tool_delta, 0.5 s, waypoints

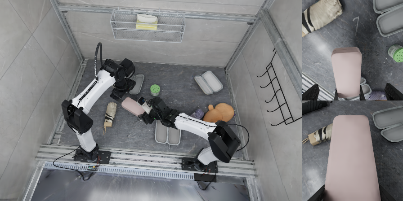R -29 853 426, -63 64 43, 56 0 83, 68. L -125 770 490, 8 99 11, 55 -13 82, 93. Camera 985, 2 86 51, 100 -2 0

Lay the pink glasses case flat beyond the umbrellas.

R497500502500499500459 L495487590516494498501
